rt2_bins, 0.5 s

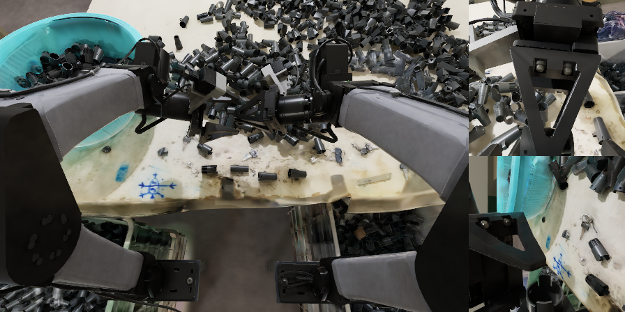R 331 -8 168, 16 91 -39, 14 -41 -90, 22. L 326 12 176, 3 -96 -29, -99 0 -11, 77. Camera 52 2 563, 42 1 -91, 1 -100 -1

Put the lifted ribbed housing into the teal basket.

0 128 128 128 128 129 128 255 128 116 125 128 128 128 38
